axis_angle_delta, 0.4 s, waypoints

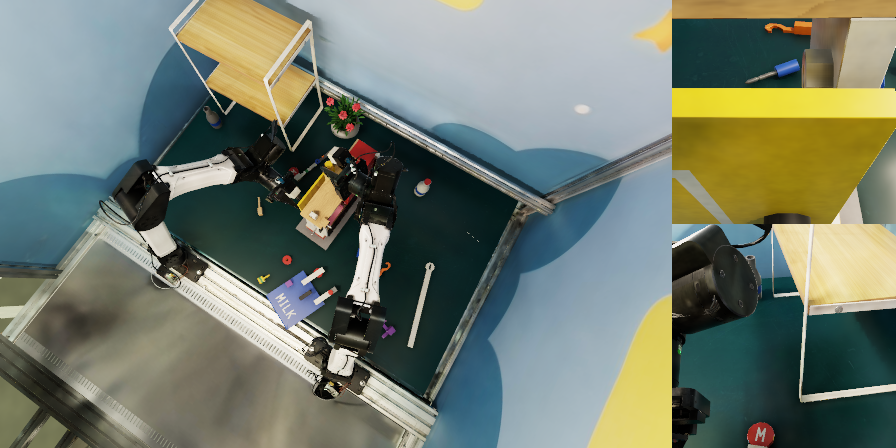R 450 5 234, 12 95 -29, 99 -13 0, 32. L 341 42 112, -7 -91 -41, -100 7 1, 17. Camera 183 -180 1007, 18 11 -98, 53 -84 1

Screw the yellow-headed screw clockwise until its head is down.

right rotation: -0.22 0.64 0.74 0.1; gripper: 2.3
left gripper: 0.0
